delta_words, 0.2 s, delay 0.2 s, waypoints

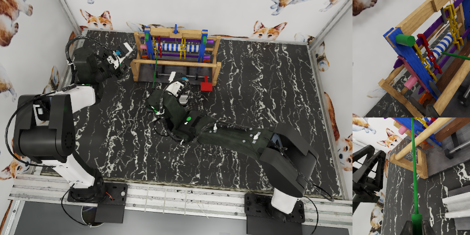R -74 638 377, -40 43 81, 70 72 -4, 11. L -169 622 529, 62 20 76, 62 47 -63, 33. Camera 801, 1 92 40, 100 -1 0

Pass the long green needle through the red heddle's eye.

R right 1 down 11 away 23 tipaway 0 close 11 L right 0 tipleft 1 open 1
